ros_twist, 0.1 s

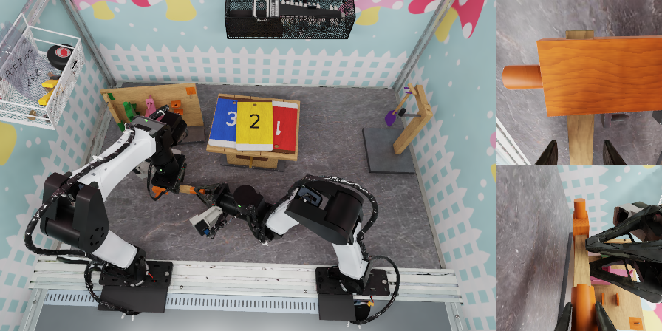R 220 138 107, 40 90 -16, 17 10 98, 19. L 233 203 116, -9 -9 -99, 98 -17 -8, 36. Camera -139 -19 922, 48 2 -87, 4 -100 0

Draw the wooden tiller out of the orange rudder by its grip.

right_twist: {linear: {x: 0.003, y: -0.004, z: -0.001}, angular: {x: -0.04, y: 0.01, z: -0.03}}
right_gripper: {position: 0.000}
left_twist: {linear: {x: 0.006, y: 0.006, z: 0.035}, angular: {x: 0.00, y: 0.00, z: 0.00}}
left_gripper: {position: 0.037}
